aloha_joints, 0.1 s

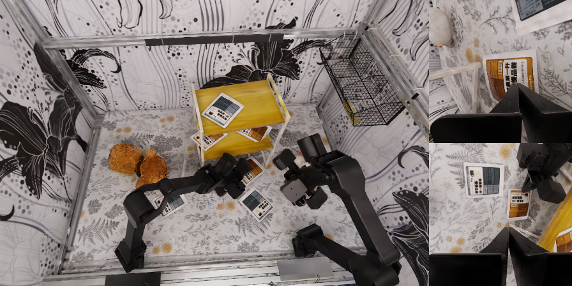R joints 18 58 75 -86 -8 -109, 168 -226 252, 29 24 -93, 72 58 37, 0. L joints -53 114 64 6 9 99, 281 -112 47, 30 -67 -68, -28 62 -73, 0. Camera -117 23 971, 52 -3 -85, -6 -100 0
[-0.930, 1.987, 1.118, 0.110, 0.158, 1.726, 0.00, 0.317, 1.021, 1.304, -1.495, -0.138, -1.906, 0.00]

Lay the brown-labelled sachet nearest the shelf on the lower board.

[-0.926, 2.008, 1.112, 0.135, 0.169, 1.735, 0.47, 0.317, 1.021, 1.304, -1.495, -0.138, -1.906, 0.00]
